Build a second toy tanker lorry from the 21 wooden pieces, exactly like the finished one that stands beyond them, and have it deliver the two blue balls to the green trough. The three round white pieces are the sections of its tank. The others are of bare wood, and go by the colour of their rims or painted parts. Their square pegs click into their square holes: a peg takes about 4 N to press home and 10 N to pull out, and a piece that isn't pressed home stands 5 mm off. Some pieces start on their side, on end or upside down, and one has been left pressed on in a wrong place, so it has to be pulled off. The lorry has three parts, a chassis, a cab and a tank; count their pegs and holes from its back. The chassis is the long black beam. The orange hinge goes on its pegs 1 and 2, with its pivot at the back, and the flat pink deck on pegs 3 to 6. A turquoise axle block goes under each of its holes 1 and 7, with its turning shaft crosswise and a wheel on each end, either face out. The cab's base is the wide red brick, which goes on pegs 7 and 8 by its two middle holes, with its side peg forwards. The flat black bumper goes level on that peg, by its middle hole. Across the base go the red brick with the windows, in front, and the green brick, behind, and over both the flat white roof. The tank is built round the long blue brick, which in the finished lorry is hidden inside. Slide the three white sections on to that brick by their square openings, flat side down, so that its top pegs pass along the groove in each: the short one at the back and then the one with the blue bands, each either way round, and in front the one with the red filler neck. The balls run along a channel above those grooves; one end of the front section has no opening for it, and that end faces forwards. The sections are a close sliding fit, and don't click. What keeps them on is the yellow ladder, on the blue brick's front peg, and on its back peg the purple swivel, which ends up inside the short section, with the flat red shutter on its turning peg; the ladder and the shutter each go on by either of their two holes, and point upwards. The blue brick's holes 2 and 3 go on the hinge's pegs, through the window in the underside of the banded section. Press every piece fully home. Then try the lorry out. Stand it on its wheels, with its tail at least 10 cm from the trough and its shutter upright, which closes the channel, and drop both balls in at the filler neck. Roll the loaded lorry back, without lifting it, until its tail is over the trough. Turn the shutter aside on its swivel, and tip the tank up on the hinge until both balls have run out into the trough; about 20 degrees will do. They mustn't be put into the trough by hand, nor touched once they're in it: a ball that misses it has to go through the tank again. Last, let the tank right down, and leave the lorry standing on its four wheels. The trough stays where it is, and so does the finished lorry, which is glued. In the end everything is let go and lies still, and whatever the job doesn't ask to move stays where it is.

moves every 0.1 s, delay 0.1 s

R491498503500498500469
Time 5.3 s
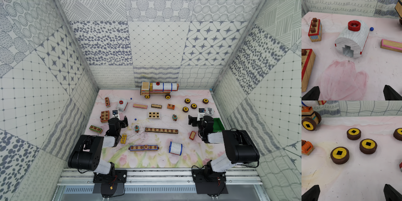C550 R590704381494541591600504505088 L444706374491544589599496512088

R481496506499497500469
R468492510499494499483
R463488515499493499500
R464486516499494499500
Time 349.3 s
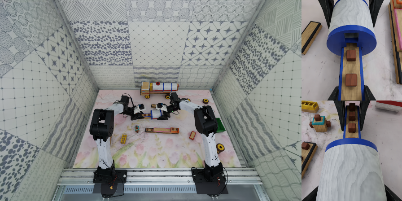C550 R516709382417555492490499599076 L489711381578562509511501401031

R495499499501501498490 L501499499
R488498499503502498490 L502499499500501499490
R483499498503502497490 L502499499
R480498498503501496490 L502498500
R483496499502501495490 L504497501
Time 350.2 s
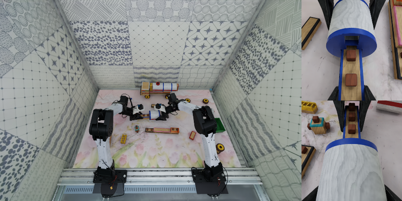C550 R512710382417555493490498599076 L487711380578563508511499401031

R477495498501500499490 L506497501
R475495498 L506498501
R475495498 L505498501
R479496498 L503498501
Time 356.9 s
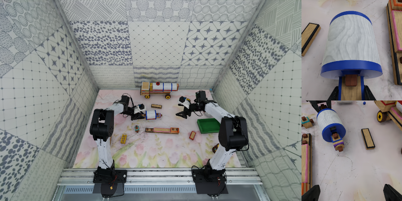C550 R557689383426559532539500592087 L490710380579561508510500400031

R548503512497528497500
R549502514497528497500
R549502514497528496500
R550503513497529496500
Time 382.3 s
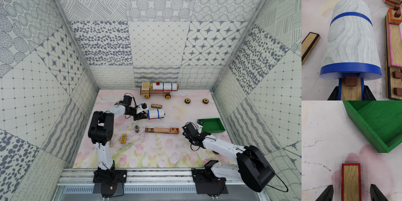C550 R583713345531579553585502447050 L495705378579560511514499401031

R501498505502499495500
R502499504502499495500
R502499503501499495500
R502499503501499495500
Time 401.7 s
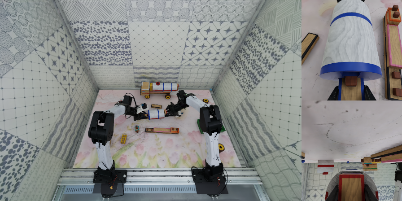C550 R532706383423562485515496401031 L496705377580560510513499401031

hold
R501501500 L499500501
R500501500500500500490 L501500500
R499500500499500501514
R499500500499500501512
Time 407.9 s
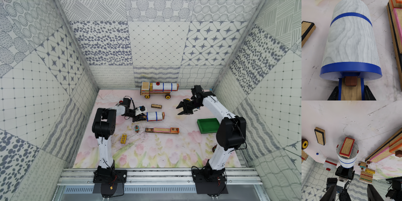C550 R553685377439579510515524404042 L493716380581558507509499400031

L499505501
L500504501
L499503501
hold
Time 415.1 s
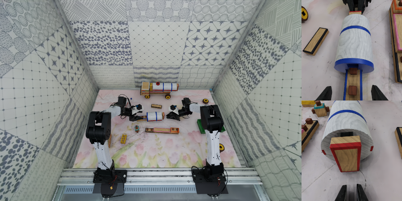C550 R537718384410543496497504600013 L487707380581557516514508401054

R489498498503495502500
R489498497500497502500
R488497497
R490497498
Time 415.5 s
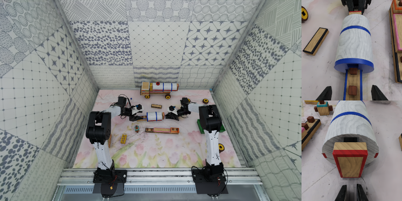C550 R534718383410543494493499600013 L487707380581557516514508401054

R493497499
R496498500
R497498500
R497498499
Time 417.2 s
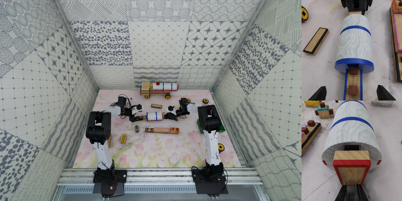C550 R532718383409541493493500600013 L487707381580557517515508401078

L465479515497483500500
L469477513498484500500
L468471513499482500500
L467470513500480501500
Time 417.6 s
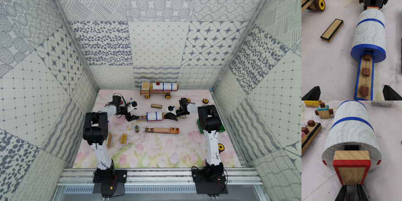C550 R532718383409541493493500600013 L477704385577558526529504404086

L473476510500483501500
L470478510499481501500
L468481510498479500500
L463482512497475500500
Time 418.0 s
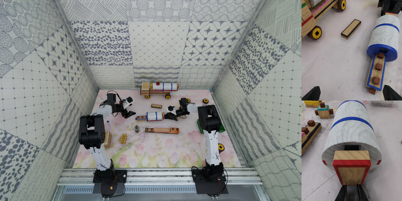C550 R532718383409541493493500600013 L467697389570559540547503412086

L460480513498473501500
L461481514498472501500
L463483514498472501500
L463487515498471501500
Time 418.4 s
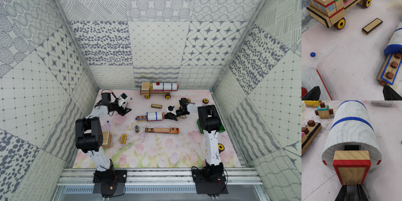C550 R532718383409541493493500600013 L456693394558561554568501427086

L463490515499471501500
L465494515499471501500
L466496516499470501500
L470501516500472501500
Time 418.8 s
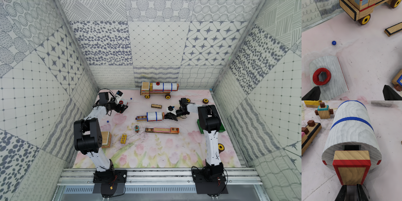C550 R532718383409541493493500600013 L447694398542565564585498447086

L475504515501475501500
L480508512501479501500
L485508510501484501500
L491510508501488501500
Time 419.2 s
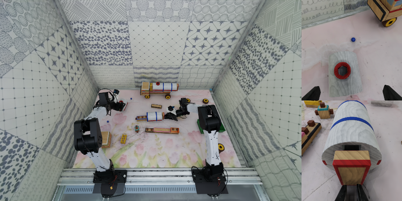C550 R532718383409541493493500600013 L441695401528566570593498464086

L495511506501491501500
L496511505501493501500
L497511505501494501500
L497510505502494501500
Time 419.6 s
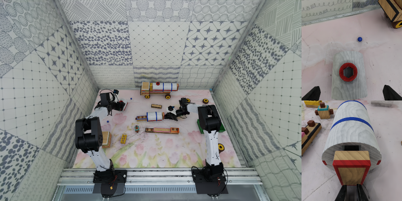C550 R532718383409541493493500600013 L440698403522566572596498471086

L498511504502495501500
L498508502502496501500
L498504502502497501500
L499501501502498501500
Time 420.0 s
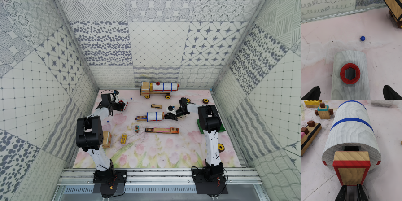C550 R532718383409541493493500600013 L440700404521566572597498474086

hold
hold
hold
hold
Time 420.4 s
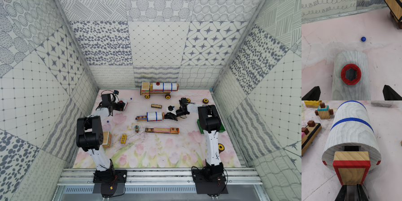C550 R532718383409541493493500600013 L440700404520566573597499475086

hold
hold
hold
hold
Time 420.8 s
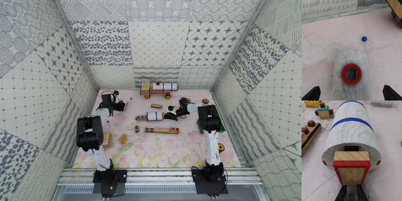C550 R532718383409541493493500600013 L440701404519565573597500475086

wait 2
L501506502
L502514505
L503523510
L503530512
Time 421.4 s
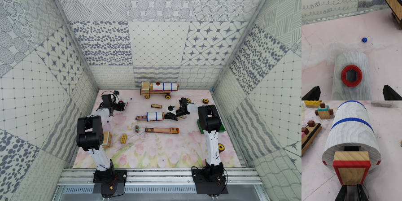C550 R532718383409541493493500600013 L440702405519565574597500475086

L502525510
L501517510
L500511510
L501511511
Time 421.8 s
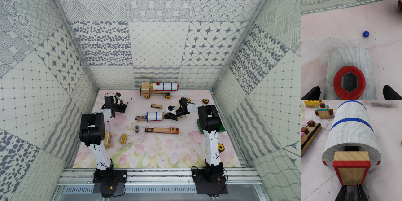C550 R532718383409541493493500600013 L441710407519566573597499475086

L501511510
L501509509
L500506509
L499504510
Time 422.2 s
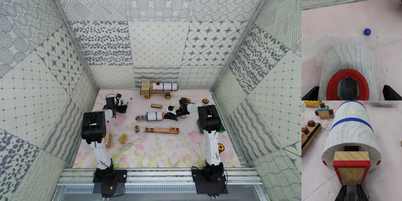C550 R532718383409541493493500600013 L441715409519566572597499475086

L500504510
L500504510
L500501510
L499498509
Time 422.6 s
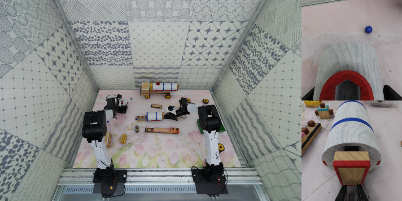C550 R532718383409541493493500600013 L442718409519567572597499475086

L499496509
L499495508
L499496508
L499496508
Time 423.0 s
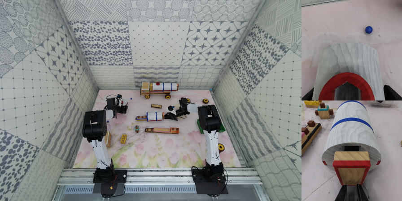C550 R532718383409541493493500600013 L442717410519566573597499475086

L499497506
L499499503
hold
hold
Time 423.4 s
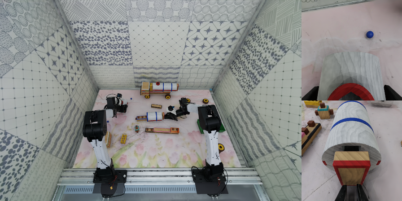C550 R532718383409541493493500600013 L441716411519565573597500475086

hold
L500500500500499501460
L500500500500499501460
L500500500500500500460
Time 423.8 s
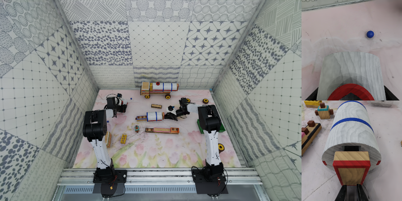C550 R532718383409541493493500600013 L441717411518565573597500476076

L500500500500500500460
L500500499500500500460
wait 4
L500490499502500501490
L500480499504500501490
L501469495503508501490
L501457490503515501490
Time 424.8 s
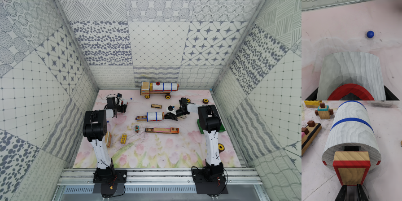C550 R532718383409541493493500600013 L441717411518566573597500476076

L505453483503523501490
L506450481506528500490
L510457478506531500490
L516467473505533499490
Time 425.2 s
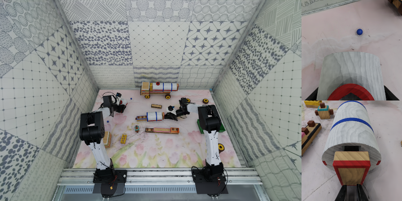C550 R532718383409541493493500600013 L441710406530567568592500460076

L519475469504534499490
L520477466504534498490
L520478466505534498490
L520478466506534497490
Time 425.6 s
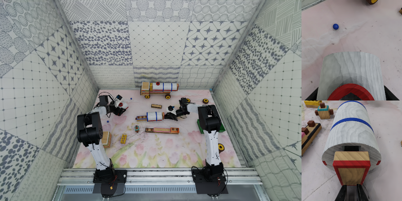C550 R532718383409541493493500600013 L444709398547569555577499436076

L521482466506534497490
L522488464504534496490
L524495464503534495490
L526503462501534494490
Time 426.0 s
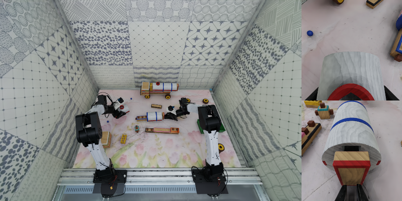C550 R532718383409541493493500600013 L448707391560569541555502416076

L528511461499533494490
L529511463498531493490
L524503471498524493490
L525499478499519492490
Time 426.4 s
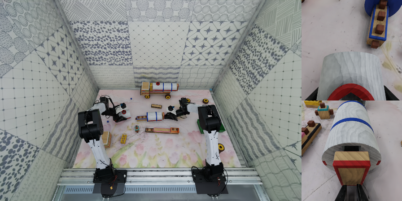C550 R532718383409541493493500600013 L453715382568570519526502403076

L524496482499515491490
L524497485498513491490
L522497487497511491490
L518497487496508492490
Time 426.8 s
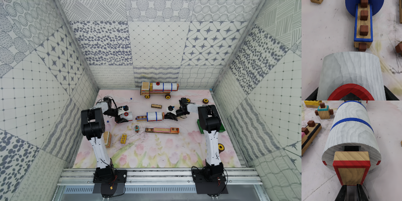C550 R532718383409541493493500600013 L458716381571569513514504401076

L517498486495505493490
L517499486495503493490
L518500487494503493490
L517501488494502494490
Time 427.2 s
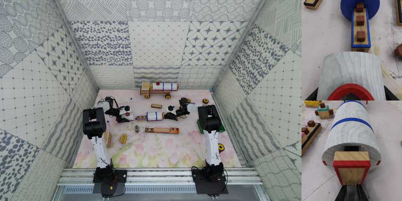C550 R532718383409541493493500600013 L460716381572568511510505401076

L516502487494501494490
L513502487494500494490
L511501487493500494490
L509501486493501495490
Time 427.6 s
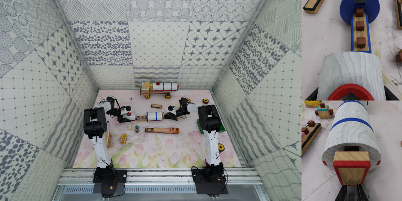C550 R532718383409541493493500600013 L462716382573567511510506401076

L508501486493501496490
L508501486493501496490
L508501486493501496490
L508501487494501496490
L506501488494501497490
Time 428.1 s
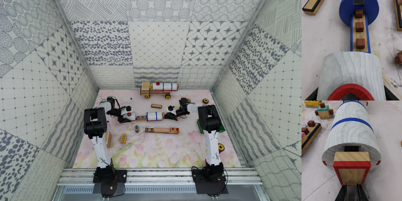C550 R532718383409541493493500600013 L463716381574566510510505401076

L505500489495501497490
L504500492496500498490
L501499497
L498499502
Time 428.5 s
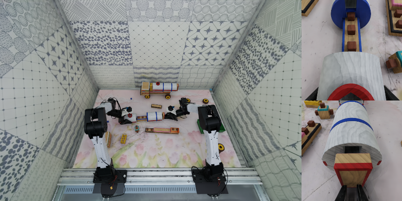C550 R532718383409541493493500600013 L465716378576565506509499400076

L498499502
L498499502
L498499502
L498499501
L499499501
hold
L501500500
L502501500501498500490
L502501500
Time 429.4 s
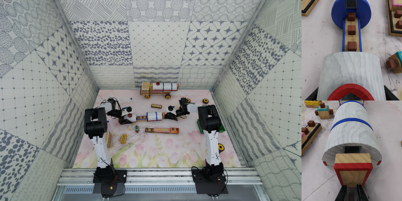C550 R532718383409541493493500600013 L465716378576565507509499400076

L501501500
L502501500
L503502499
L504502499
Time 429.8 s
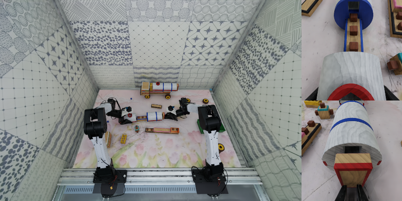C550 R532718383409541493493500600013 L465716378576564508512499401076

L505501499
L506501499
L508502499
L508502499
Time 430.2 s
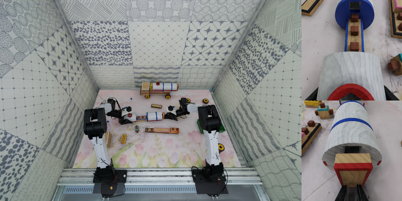C550 R532718383409541493493500600013 L465716378576564509513499401076

L507502499
L507502499501502502490
L506501499501502502490
L505501499
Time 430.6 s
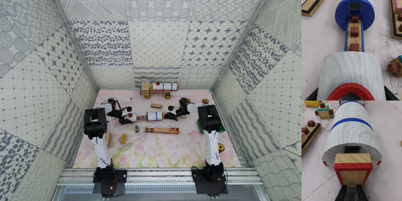C550 R532718383409541493493500600013 L466716378576564509513499401076

L504501499
L503501500
hold
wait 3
L498501499501502501490
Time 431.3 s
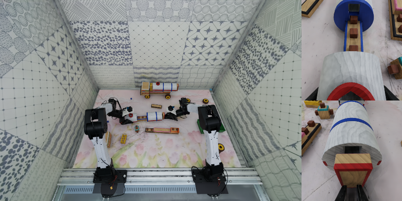C550 R532718383409541493493500600013 L467716378576564509512499401076

L496501498
L496501498
L497501498
L498501498
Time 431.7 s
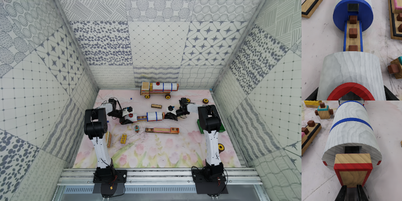C550 R532718383409541494493500600013 L467716378576564509511500401076

L500501498
L500501498
L501501498
L502501499
L504501499
L504501499
L503501499
L503501499
L503501499
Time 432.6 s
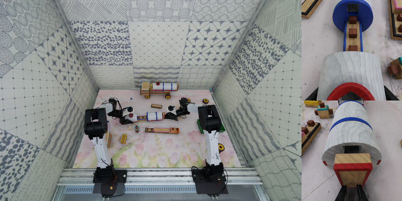C550 R532718383409541494493500600013 L467716378576564509511500401076

L503501499
L502501499
L502501499
L502501499
L502501499
L502501499
L502501499
L502501499
L502501499
L499501498
L496501498
L496501498
L497501498
L497501498
L499501498
L500501498
L500501498
L501501498
L503501498
L504501499
L504501499
L504501499
L504501499
L504501499
L504501499
L504501499
L504501499
L504501499
L504501499
L504501499
L504501499
L504501499
L504501499
L501501498
L498501498
L495502498
L495502498
L496501498
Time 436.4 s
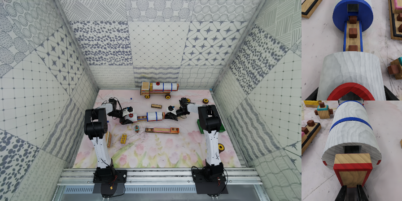C550 R532718383409542494493500600013 L467716378576565509511500401076

L496502498
L496502498
L496502498
L496502498
L496501498
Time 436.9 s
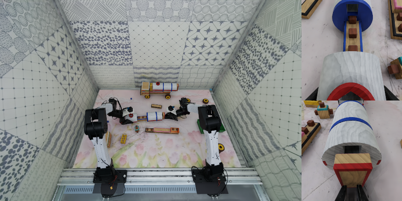C550 R532718383409542494493500600013 L467716378576565509511501401076

L497502498
L497502498
L497501498497499499490
L497501499
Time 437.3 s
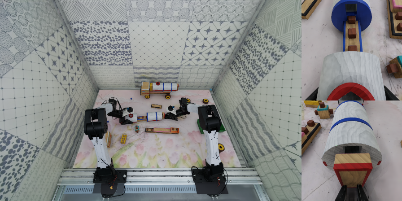C550 R532718383409542494493500600013 L467716378576564508510501400076

L498501500
R504500502 L498501501
R506500503
R506500503
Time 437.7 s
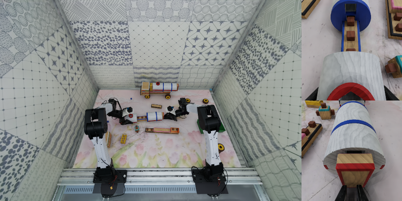C550 R531718382409541493492500600013 L467716377576564507510500400076

R504500502
R503500502
R502499501 L506500501500498499490
R501499501499500501500 L512500501500497499490
L516500501501498498490
L520500502
L524500502501502499490
L527500502502503500490
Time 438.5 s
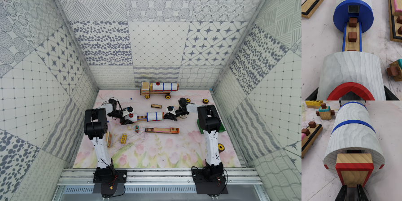C550 R531718382409541492492500600013 L468716378577563509513498401076

L526500502
L524500503502500502490
L522500504502498501490
L522500504502497500490
